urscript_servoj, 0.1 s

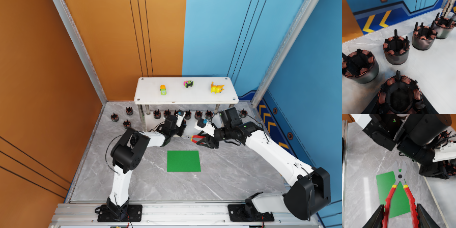R joints 23 79 67 -42 -37 -39, 276 -72 215, 19 73 -65, 96 -26 -1, 46. L joints -33 119 67 23 1 1, 469 -1 82, 73 -49 -48, -56 -83 0, 49. Camera -133 65 874, 66 0 -76, 0 -100 0
servoj([0.4067, 1.3748, 1.1706, -0.7288, -0.6420, -0.6759]) # right
rq_move(132) # right
servoj([-0.5702, 2.0728, 1.1765, 0.3967, 0.0251, 0.0111]) # left
rq_move(123) # left

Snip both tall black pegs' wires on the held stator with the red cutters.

rq_move(134) # right
servoj([-0.5742, 2.1112, 1.1840, 0.4693, -0.0041, 0.0017]) # left
rq_move(233) # left
